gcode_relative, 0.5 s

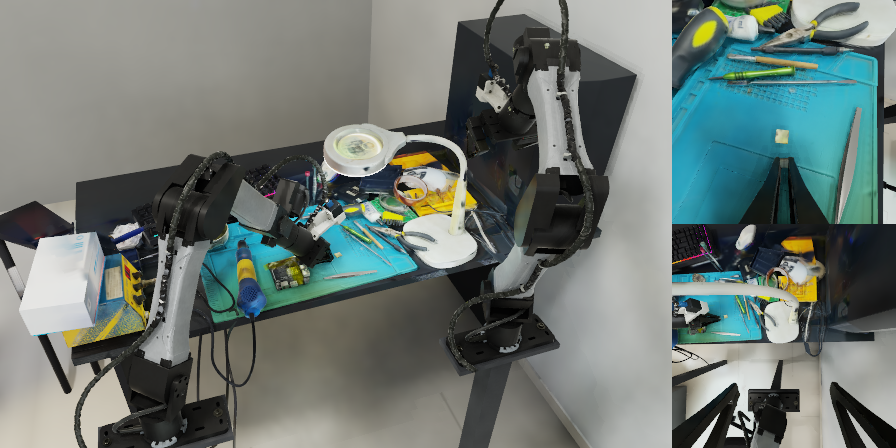R 195 -355 318, 47 1 -88, 1 -100 0, 93. L 335 -71 18, 19 -65 -74, -94 -33 4, 10. Camera -601 208 854, 76 -24 -61, -31 -95 0

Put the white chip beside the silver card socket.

T2 G91 G1 X-0.8 Y-0.8 Z0.1 A-0.2 B0.1 C-0.3 S5.0
